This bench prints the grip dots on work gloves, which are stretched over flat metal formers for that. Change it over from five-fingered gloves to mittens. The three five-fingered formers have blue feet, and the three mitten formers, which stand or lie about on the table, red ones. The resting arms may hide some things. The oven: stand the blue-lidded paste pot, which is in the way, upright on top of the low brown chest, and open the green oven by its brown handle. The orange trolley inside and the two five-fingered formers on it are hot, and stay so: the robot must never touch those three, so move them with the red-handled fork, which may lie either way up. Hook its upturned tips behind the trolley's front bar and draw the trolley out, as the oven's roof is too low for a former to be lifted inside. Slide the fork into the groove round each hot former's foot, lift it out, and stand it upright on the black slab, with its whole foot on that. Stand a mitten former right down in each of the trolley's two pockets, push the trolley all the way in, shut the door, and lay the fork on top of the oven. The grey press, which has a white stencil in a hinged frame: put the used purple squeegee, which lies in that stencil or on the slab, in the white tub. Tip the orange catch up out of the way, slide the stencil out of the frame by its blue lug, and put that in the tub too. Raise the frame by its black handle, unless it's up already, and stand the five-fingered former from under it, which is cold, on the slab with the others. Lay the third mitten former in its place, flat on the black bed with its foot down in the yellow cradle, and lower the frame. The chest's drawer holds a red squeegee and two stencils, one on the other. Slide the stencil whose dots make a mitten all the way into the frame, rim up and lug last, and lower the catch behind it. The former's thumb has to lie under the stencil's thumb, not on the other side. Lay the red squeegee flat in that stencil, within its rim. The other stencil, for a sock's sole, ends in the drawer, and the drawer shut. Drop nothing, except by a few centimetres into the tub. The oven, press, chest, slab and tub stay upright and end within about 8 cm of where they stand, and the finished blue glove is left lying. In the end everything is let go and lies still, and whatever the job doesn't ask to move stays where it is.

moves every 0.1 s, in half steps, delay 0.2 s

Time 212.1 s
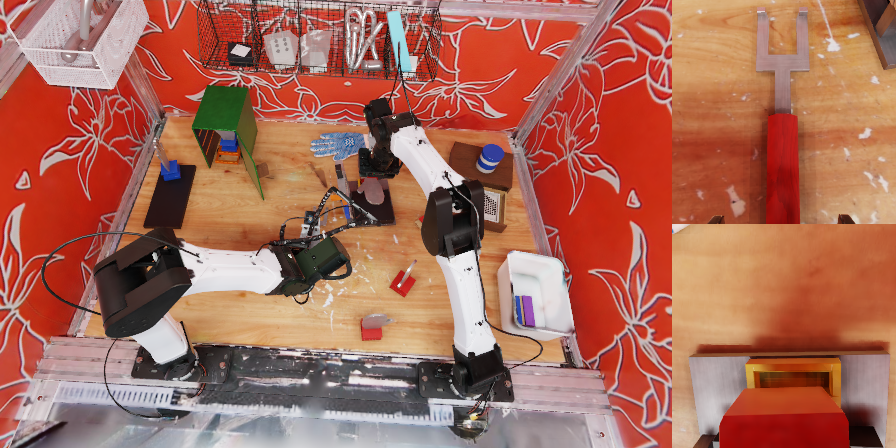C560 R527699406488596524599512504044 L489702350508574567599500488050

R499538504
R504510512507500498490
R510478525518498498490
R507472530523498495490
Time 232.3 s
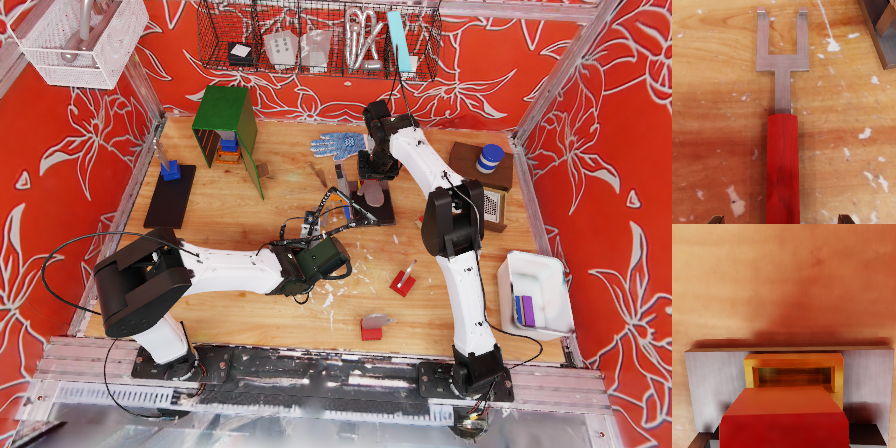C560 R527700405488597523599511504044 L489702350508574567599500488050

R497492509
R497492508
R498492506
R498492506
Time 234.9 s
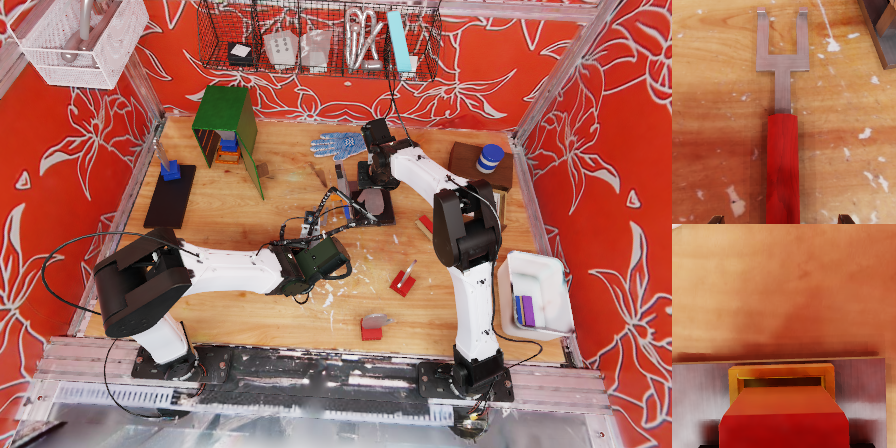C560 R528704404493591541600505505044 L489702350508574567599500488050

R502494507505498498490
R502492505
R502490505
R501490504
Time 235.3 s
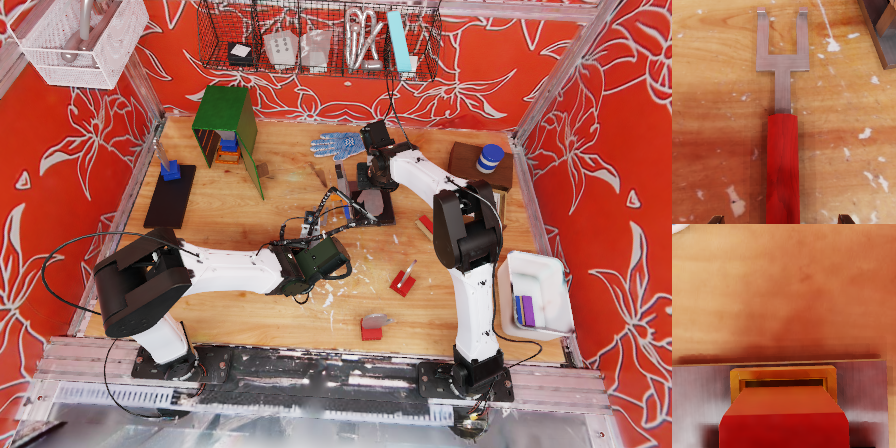C560 R527704404493590543600505505044 L489702350508574567599500488050

R499490504
R499490504
R501490504
R501490504
R501490504
R499490504
R499490504
R499490504
R501490504
R501490504
R499498508
R499504510501498496490
R499504510
R499508510501500498490
R499510510500504500490
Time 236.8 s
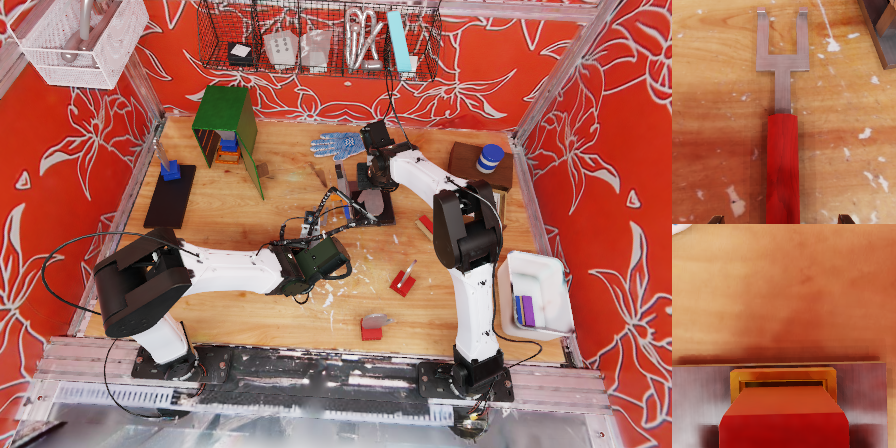C560 R527704405493590543600504506044 L489702350508574567599500488050

R498512512
R498514512
R497516514
R495516513
R495512513
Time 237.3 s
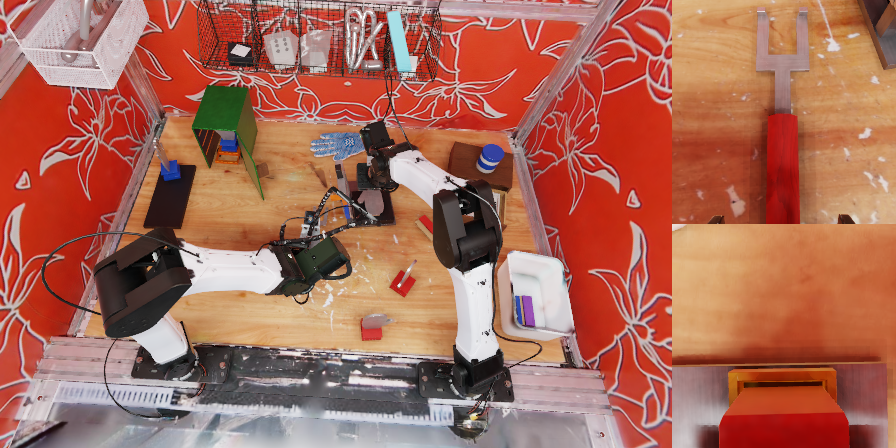C560 R528705405494590543600504507044 L489702350508574567599500488050

R495508513
R497506509499502502490
R499506504
R498506506
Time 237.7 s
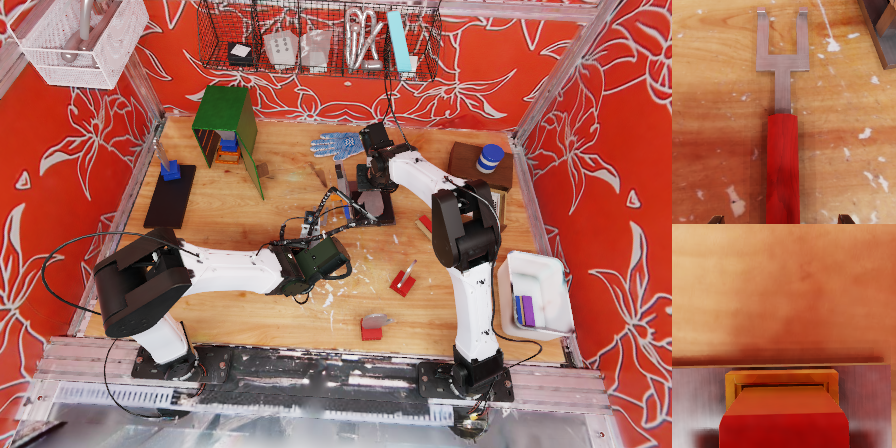C560 R528706405494590543600504506044 L489702350508574567599500488050

R496506505
R496506505
R494506504
R496506505
R496506505
R496506505
R496506505
R496506505
R496506505
R494506504
R496506505
R497504503
R497500503
R497500503
R499500504
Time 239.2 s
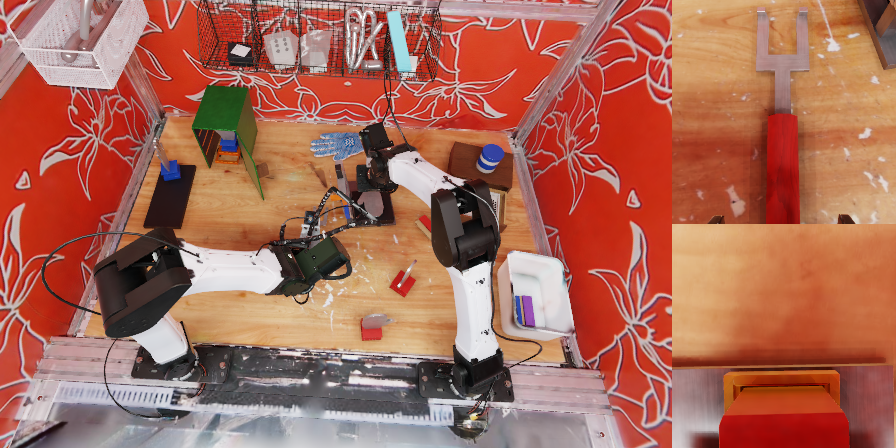C560 R528706405494590542600504506044 L489702350508574567599500488050

R499500504
R497500503
R497500503
R497500503
R499500504
R499500504
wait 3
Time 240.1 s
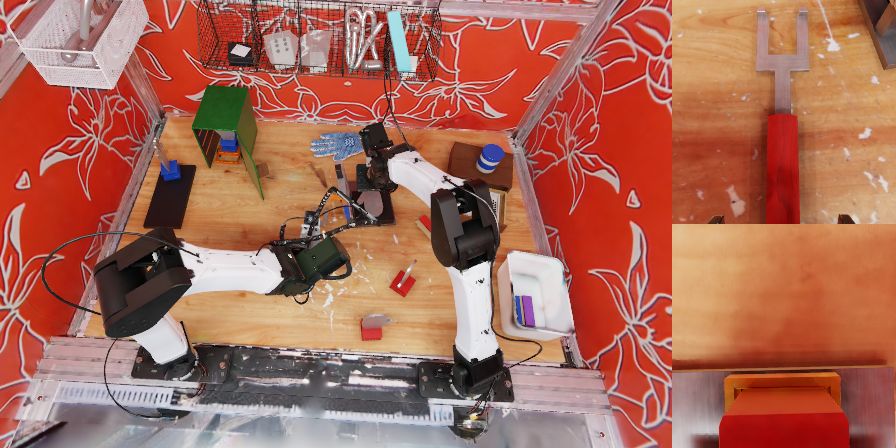C560 R527706405494590543600504506044 L489702350508574567599500488050

hold
R498500499500500500521 L507518517503504499500
R498500499498500499521 L513538536503506497500
R500500500498500499519 L516548552503506497500
R503504499 L516552558
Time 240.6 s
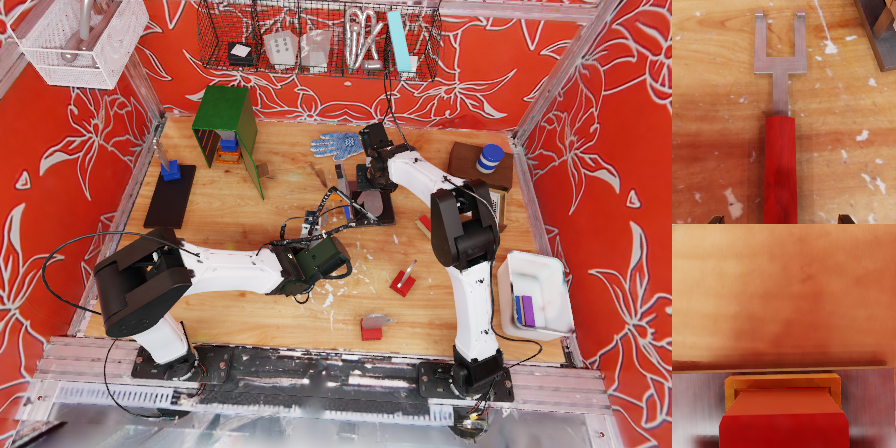C560 R527706405494590543600504506053 L489702351509573568599500488050

R505510491 L514542545501504498500
R504514489 L511534536501502498500
R504514489 L514518522
R504514489 L514506515
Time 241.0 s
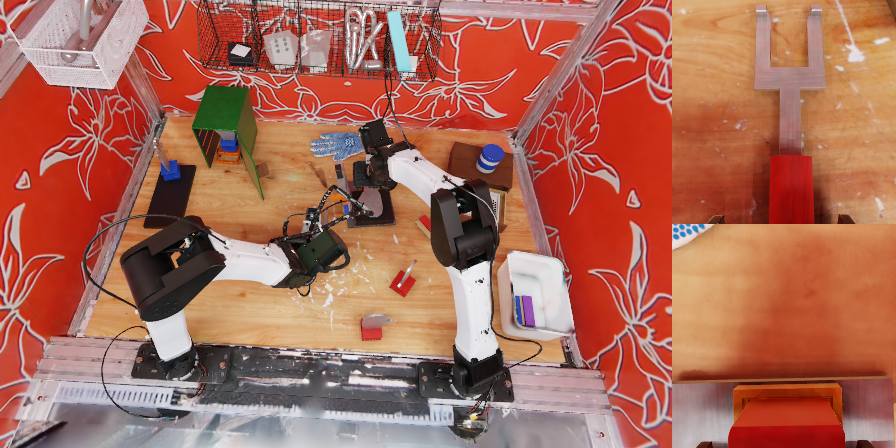C560 R527705407493589544600505506063 L488711358507574567599502488050

R511492468491500495500 L512502508
R518472449488500492500 L508502507499500497500
R518472449488500492500 L508502507
R514448452491500495500 L506502506
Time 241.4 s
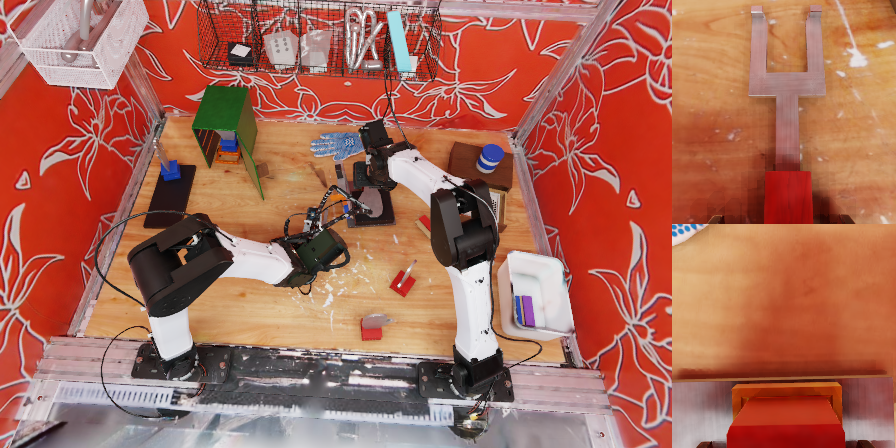C560 R527705406494590543600504506063 L489712360508573568599501488050

R511432462 L506502506
R509430467 L505504504
R505430472503500499500 L505504504
R503432478 L505504504
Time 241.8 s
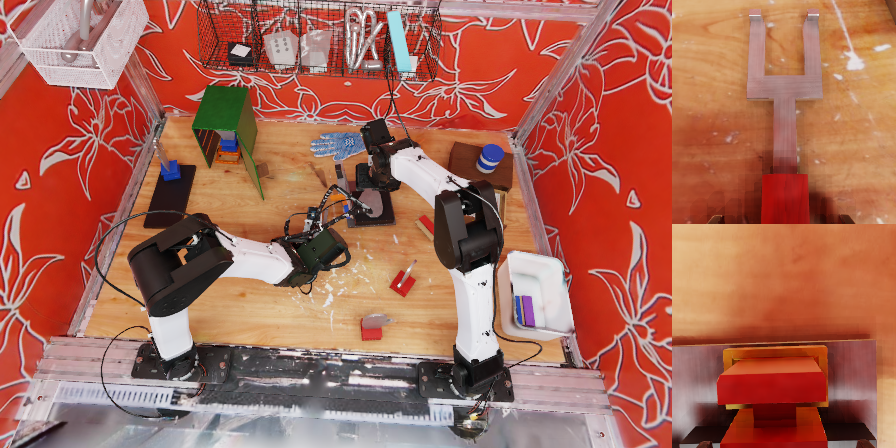C560 R529702402495592539600503505063 L489712360508573568599501488050

R503436478 L505504504
R505442480 L505504504
R504444482 L505504504
R504446482 L505504504
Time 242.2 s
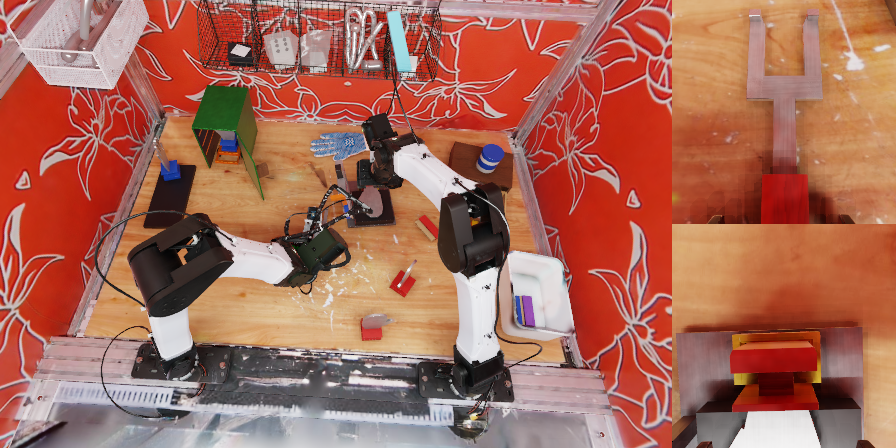C560 R529697400495592539600503505063 L489712360508573568599501488050

R502446488506498500500 L503504503
R499446491509498503500 L499504502
R498450493509498503500
R498454493508498503500
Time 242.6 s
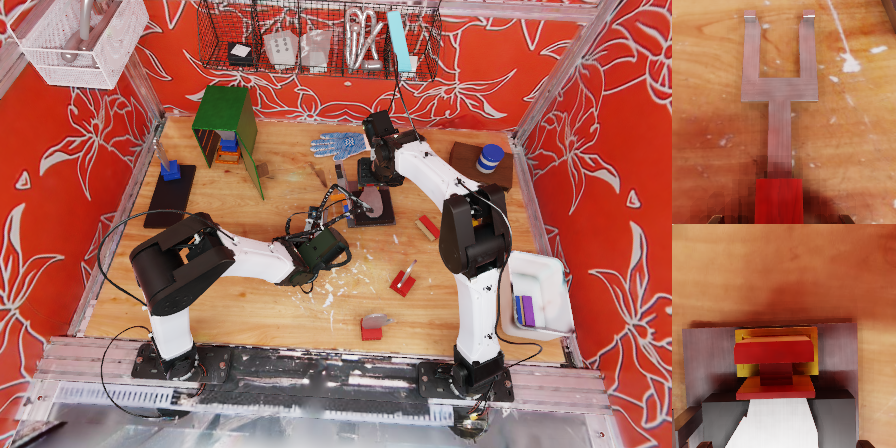C560 R529694400495592539600503505063 L490712360508573568599500488050

R498462493506498502500
R498466493
R498466493
R498466493
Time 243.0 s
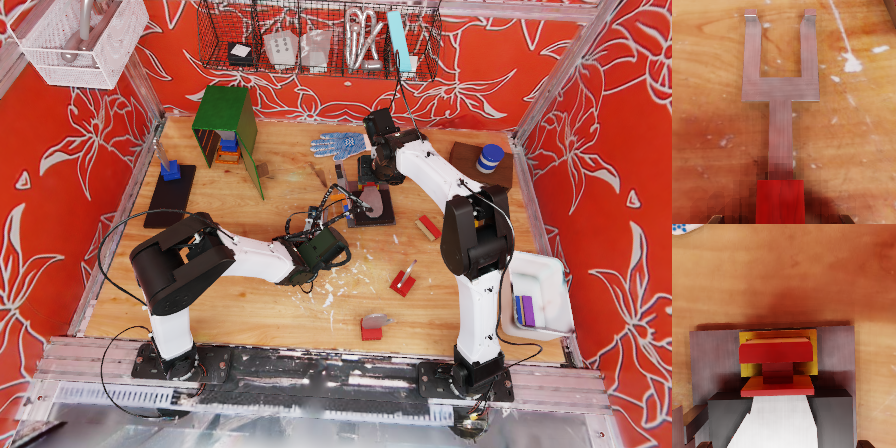C560 R529692400495591540600504505063 L490712360508573568599500488050

R498466493
R498466493
R498468493
R500476494
R500490494
R502504494
R502512494
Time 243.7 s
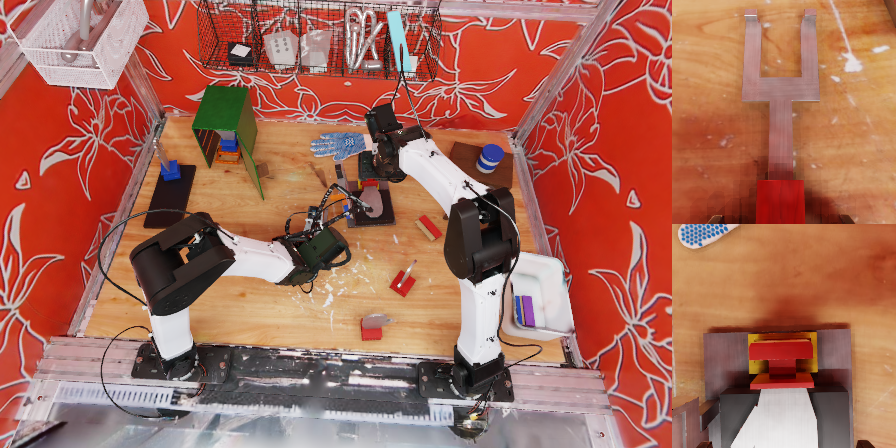C560 R529687400493590543600505506063 L490712360508573568599500488050

R502512494
R501512496
R501512496
R501512496
R501512496
R501510496
R501510496
R501510496 L500500500500500500460
R501510496 L500500500500500500460
R501510498 L500500500498500499468
